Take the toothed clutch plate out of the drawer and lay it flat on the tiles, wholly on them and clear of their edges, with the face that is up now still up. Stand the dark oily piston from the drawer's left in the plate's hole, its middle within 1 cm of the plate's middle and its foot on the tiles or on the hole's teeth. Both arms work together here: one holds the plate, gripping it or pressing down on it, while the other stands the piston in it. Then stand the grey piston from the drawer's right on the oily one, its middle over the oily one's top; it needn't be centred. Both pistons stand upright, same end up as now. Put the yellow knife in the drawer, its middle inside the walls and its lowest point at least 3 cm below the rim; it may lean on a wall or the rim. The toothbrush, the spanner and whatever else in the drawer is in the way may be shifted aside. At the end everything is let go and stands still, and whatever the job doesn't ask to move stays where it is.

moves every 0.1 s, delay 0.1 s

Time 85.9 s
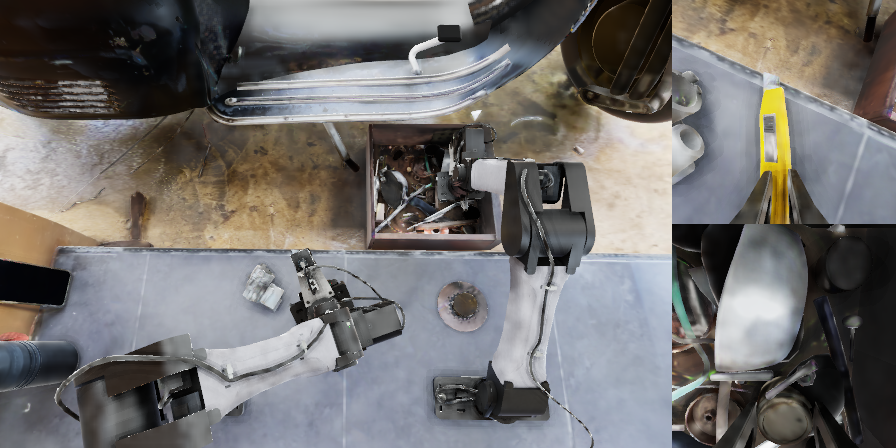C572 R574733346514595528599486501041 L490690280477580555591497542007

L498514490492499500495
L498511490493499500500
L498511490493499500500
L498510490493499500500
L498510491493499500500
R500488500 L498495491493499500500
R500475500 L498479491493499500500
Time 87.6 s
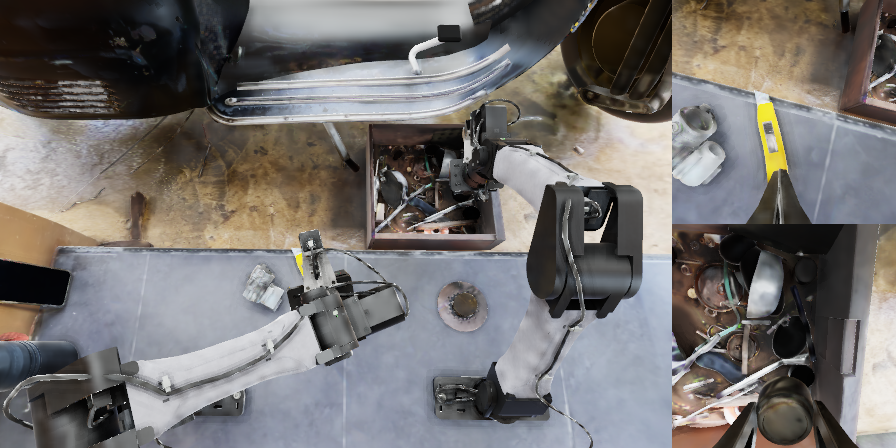C572 R574703339513595527599486502041 L492676282485583553598504521000

R494446476 L516489510500519495500
R493451470 L516490510500520495500
R492455465 L518489510501520495500
R492458462500500501500 L519489510501520495500
R492465458499500501500 L521488510501520494500
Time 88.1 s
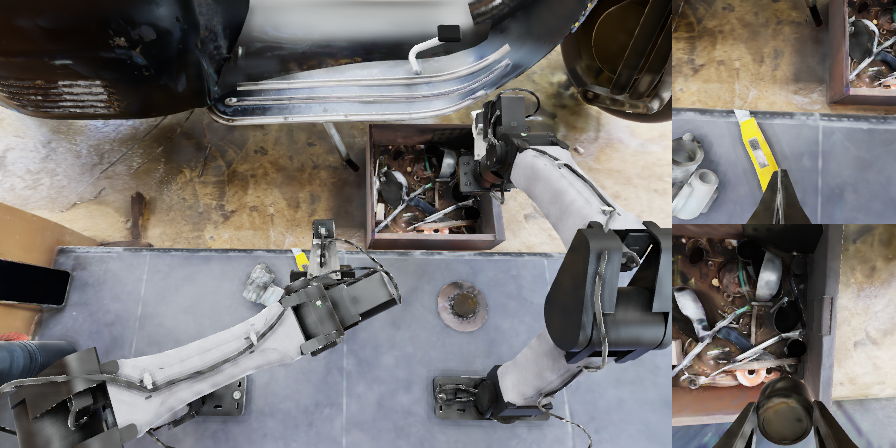C572 R572686330512595527599487502041 L495676286495584553600506500000

R491470455499500502500 L520488510501520494500
R490475452 L520487510501520493500
R488481450499500503500 L521486510501520493500
R488485450500500504500 L522485510501520493500
R488489450500500504500 L523485510502521493500
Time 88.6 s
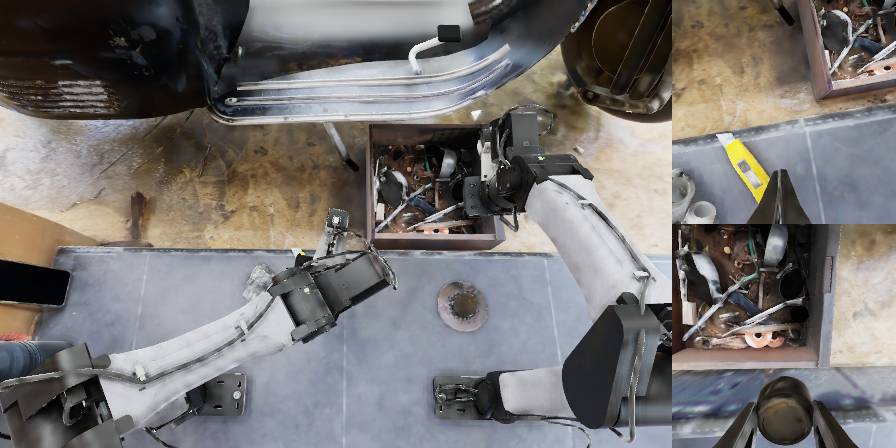C572 R570678314510596525599489503041 L498677290506586551598506479000

R488491450500500504500 L522485508502519492500
R488492451500500504500 L521485507502517492500
R488492452500500504500 L520485506502515492500
R489493451500500504500 L517484504502511492500
R489494450499499504500 L515485503502508492500
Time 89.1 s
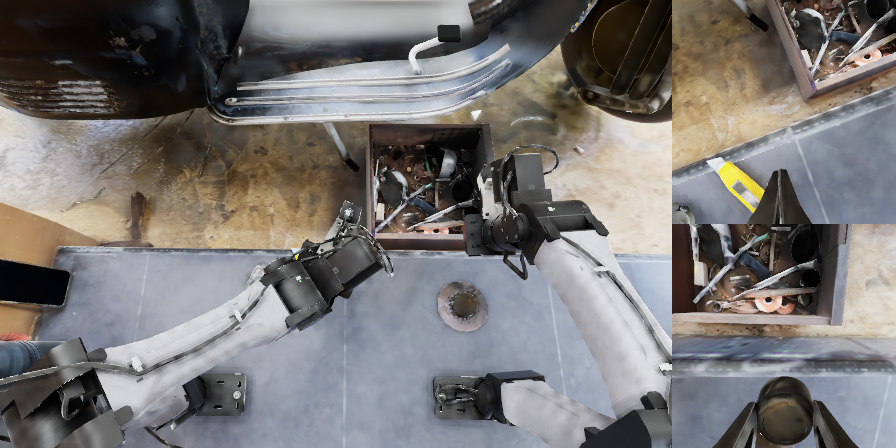C572 R566675296506597524600493504041 L501677293515586548593505462000

R489496449499500505500 L514485502502505492500
R490500450498500504500 L513485502502503492500
R491504453498500504500 L512485502502502492500
R492507459498500503500 L511485502502502492500
R494507465498501503500 L510485502503501493500
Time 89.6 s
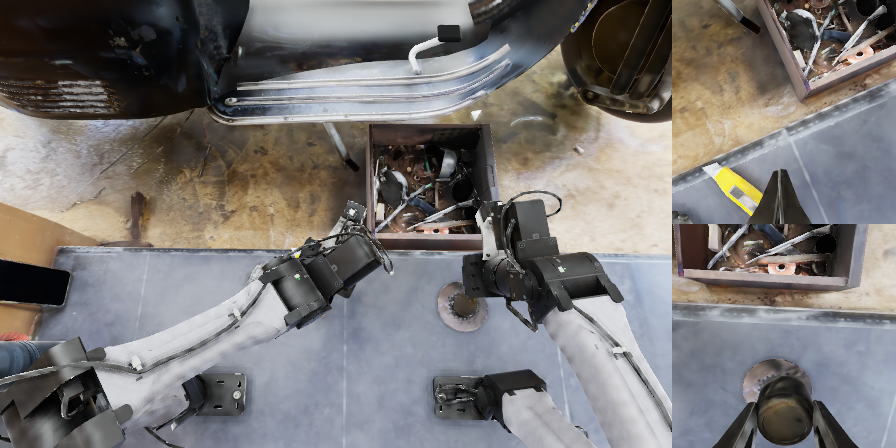C572 R563674279501597523600497505041 L502676293518586547591503459000

R496505476 L508488502502501495500
R497509483 L505493501501500497500
R498512487 L503497500
R498514489 L502498500
R499511493 L502498501
